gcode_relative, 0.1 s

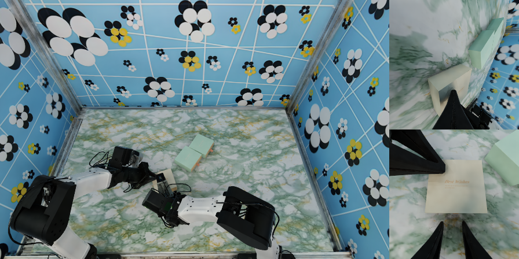R 234 55 22, 57 20 -80, 34 -94 1, 34. L 316 111 48, 26 -67 -69, 25 -65 72, 0. Camera -86 -48 905, 61 -1 -80, 0 -100 1

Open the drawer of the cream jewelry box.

T1 G91 G1 X2.6 Y0.8 Z-0.5 A0.0 B0.0 C0.0 S33.8
T2 G91 G1 X-0.1 Y-0.1 Z-1.5
